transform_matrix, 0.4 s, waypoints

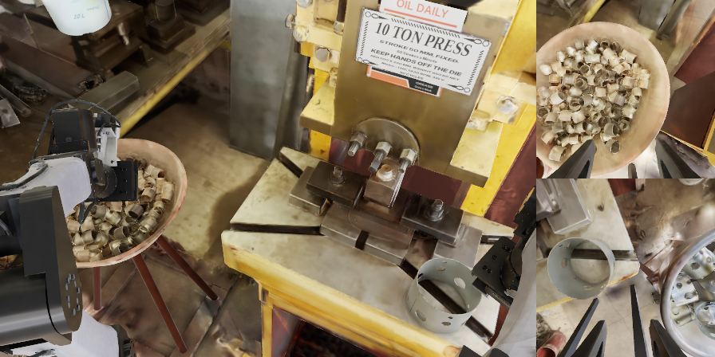R 314 -258 173, 22 -10 -97, -37 -93 1, 40. L 286 398 102, 55 28 -79, 47 -88 1, 58. Camera -87 -100 757, 59 30 -76, 45 -89 0
right matrix: 0.901 -0.371 0.224 0.314 -0.358 -0.929 -0.097 -0.258 0.244 0.007 -0.970 0.173; gripper: 0.040
left matrix: 0.691 0.466 0.552 0.286 0.373 -0.884 0.280 0.398 0.619 0.013 -0.785 0.102; gripper: 0.058

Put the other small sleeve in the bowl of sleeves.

done
